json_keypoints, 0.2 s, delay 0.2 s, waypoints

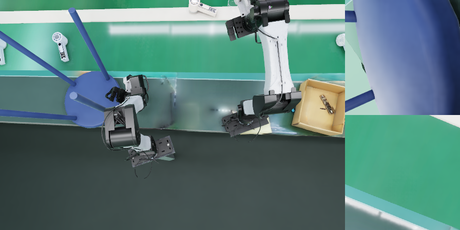R 277 -278 297, 44 0 -90, 0 -100 0, 95. L 290 313 53, 41 77 -48, -26 -41 -88, 95. Camera -136 37 1037, 25 4 -97, -32 -94 -12
{"right": {"points": [224.0, -277.6, 405.2, 276.5, -220.5, 297.2, 276.7, -335.1, 297.5]}, "left": {"points": [240.4, 220.1, 110.4, 275.4, 289.6, 2.6, 304.8, 336.2, 103.1]}}

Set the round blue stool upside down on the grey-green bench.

{"right": {"points": [223.9, -277.5, 405.3, 276.4, -220.4, 297.3, 276.6, -335.0, 297.6]}, "left": {"points": [220.8, 181.9, 153.0, 250.5, 245.6, 40.1, 278.5, 300.6, 136.5]}}
